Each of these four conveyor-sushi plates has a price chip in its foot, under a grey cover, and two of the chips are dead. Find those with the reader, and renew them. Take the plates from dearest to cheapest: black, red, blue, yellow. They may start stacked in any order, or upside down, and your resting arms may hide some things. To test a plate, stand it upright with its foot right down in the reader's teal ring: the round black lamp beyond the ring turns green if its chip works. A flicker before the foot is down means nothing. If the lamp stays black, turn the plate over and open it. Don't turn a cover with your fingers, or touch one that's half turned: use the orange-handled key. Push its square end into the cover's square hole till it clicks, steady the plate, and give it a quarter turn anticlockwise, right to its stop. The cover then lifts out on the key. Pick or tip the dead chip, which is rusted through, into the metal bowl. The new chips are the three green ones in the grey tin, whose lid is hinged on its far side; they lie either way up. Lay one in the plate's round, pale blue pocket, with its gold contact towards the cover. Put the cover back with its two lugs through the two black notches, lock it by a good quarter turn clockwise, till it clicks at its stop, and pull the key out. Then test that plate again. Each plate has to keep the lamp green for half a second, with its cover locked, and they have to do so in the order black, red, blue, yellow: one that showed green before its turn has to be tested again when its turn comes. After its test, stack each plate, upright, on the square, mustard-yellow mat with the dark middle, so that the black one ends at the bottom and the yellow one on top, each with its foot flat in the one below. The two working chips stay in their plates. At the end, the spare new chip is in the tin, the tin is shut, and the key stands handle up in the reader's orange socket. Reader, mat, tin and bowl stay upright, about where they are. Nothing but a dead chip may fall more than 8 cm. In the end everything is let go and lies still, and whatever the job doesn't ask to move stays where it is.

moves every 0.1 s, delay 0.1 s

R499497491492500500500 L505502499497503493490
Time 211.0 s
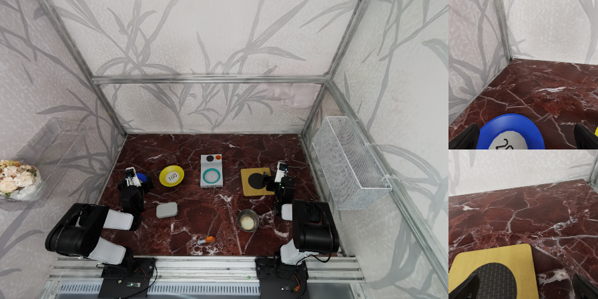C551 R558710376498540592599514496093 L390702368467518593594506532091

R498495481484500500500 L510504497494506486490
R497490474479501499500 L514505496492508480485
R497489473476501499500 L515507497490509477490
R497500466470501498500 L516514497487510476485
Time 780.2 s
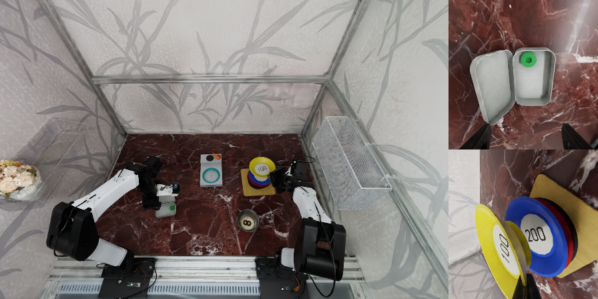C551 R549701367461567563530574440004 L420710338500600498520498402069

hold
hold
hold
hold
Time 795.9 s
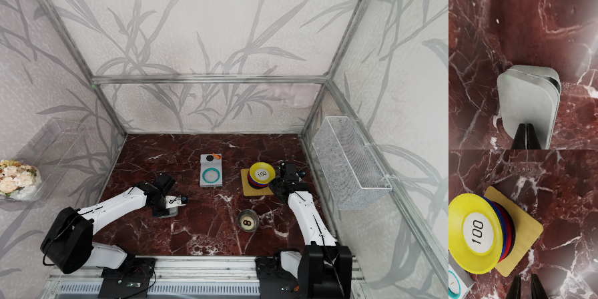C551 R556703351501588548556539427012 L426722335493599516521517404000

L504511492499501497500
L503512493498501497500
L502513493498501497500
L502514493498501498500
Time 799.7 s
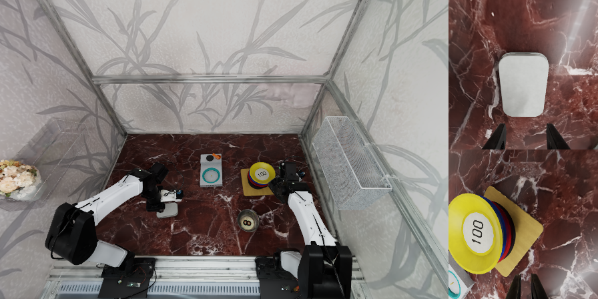C551 R556703351501588548556539427012 L421713335502600503526502403039

L473486510520487495500
L472487512521487496500
L473488514520487497500
L482493512515492498500
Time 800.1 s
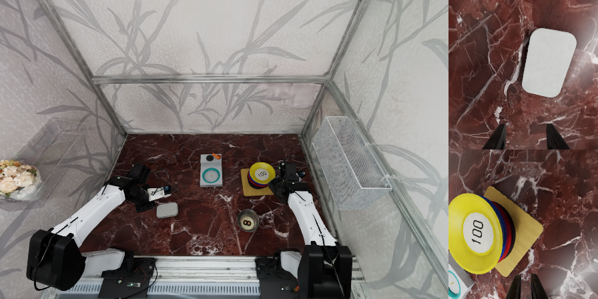C551 R556703351501588548556539427012 L412708336505598520540516410039

L485493513514493499500
L486495512514493499500
L484495511514493499500
L488495509512494499500
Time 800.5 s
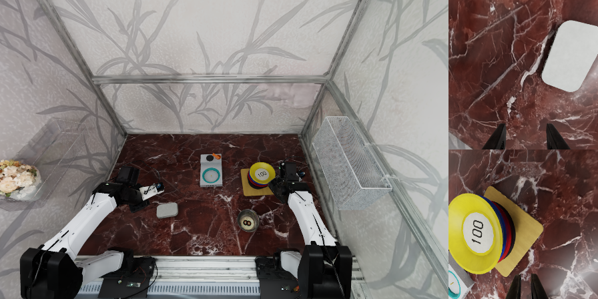C551 R556703351501588548556539427012 L406705339504594533548527417039

L491495510511496500500
L493497509510496500500
L492497509510496500500
L491496509510496500500
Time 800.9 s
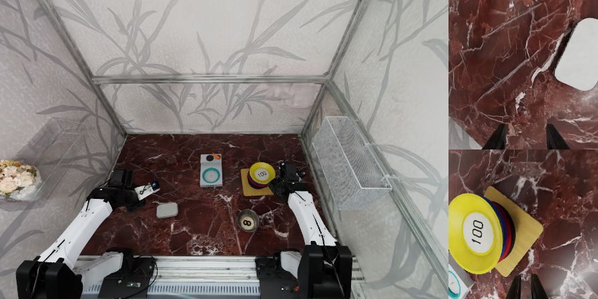C551 R556703351501588548556539427012 L404704340503592538551531420039

L491496509510496500500
L492496509509496500500
L495497508508497500500
L497498507506498500500
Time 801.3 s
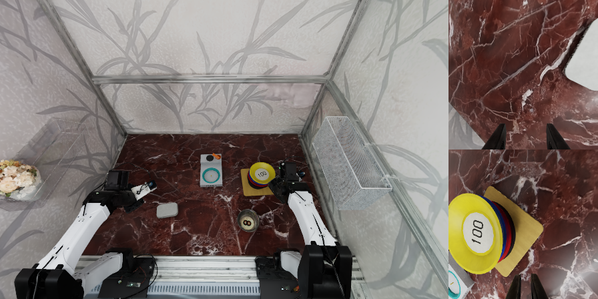C551 R556703351501588548556539427012 L401703341502590544554536424039

L499500506505499500500
L499501505504499500500
L499501505504499500500
L499501505504499500500
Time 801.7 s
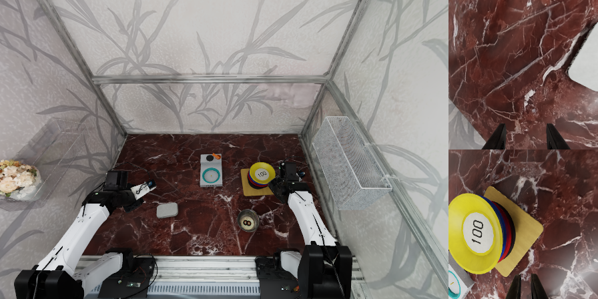C551 R556703351501588548556539427012 L401703341502589545555537425039

L499500504503499500500
L499499504503499500500
L500499503
L500500501
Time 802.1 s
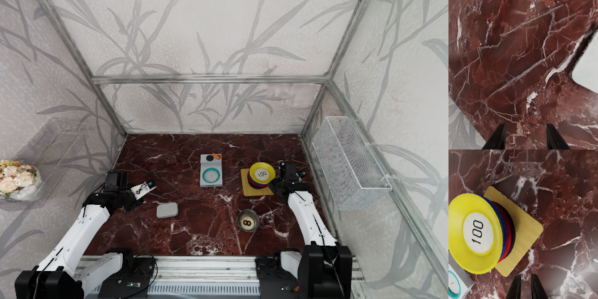C551 R556703351501588548556539427012 L401703342502588547555539426039

hold
hold
hold
hold
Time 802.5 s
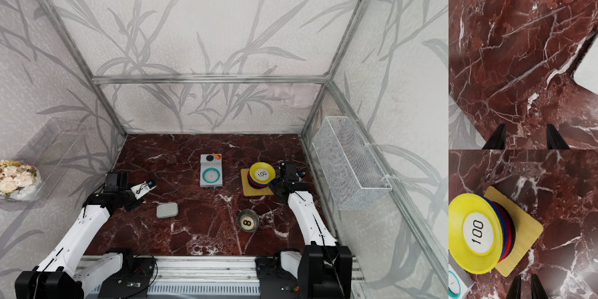C551 R556703351501588548556539427012 L401703342502588548555539427039

R500500500500500500540 L499500499499500501540
R500500500500500500540 L500500499499500501540
R500500500500500500540 L500500499499501500535
R500500500500500500540 L500500499499500500515
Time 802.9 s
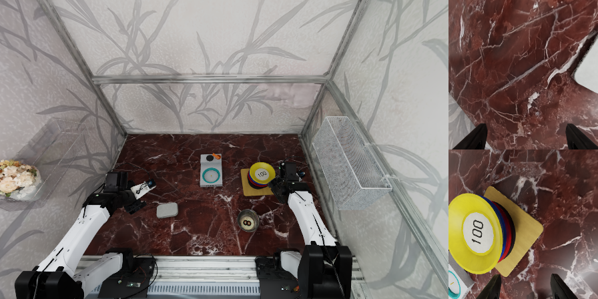C551 R556703351501588548556539427071 L401703342501588548556539427088

R500500500500500500532 L500500499500500500508
R500500500500500500513
hold
hold
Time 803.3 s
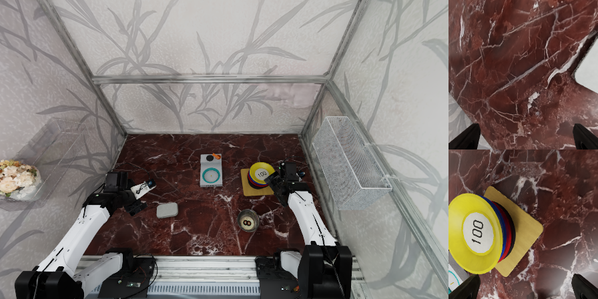C551 R556703351501588548556539427092 L401703342501588548556539427092

hold
hold
hold
hold
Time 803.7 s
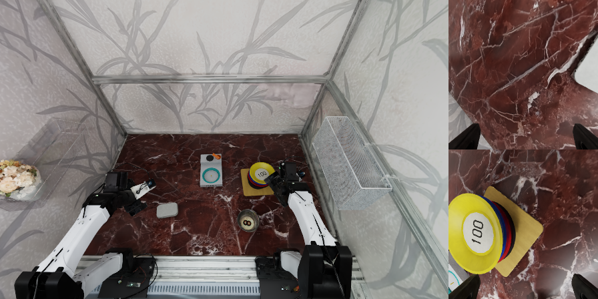C551 R556703351501588548556539427092 L401703342501588548556539427092

hold
hold
hold
hold
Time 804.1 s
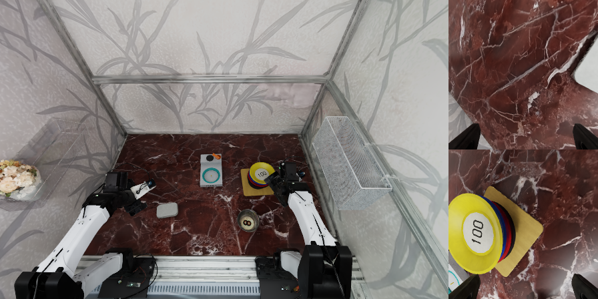C551 R556703351501588548556539427092 L401703342501588548556539427092

hold
hold
hold
hold
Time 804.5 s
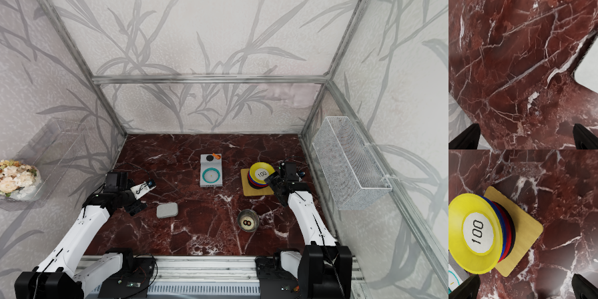C551 R556703351501588548556539427092 L401703342501588548556539427092

done
